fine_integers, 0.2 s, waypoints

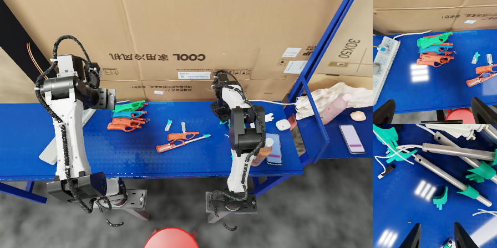R 379 -198 55, 5 -8 -100, -80 -60 1, 39. L 278 272 312, 47 -2 -88, 0 -100 2, 94. Camera -155 -32 951, 48 0 -88, 3 -100 2
37905,-19843,5483,27675,-13795,1250,3950,27802,27185,31163,30315,6,7609,9398

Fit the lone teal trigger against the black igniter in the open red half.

38262,-20516,5778,27559,-13585,1600,4002,27795,27176,31178,30311,5,7614,9400
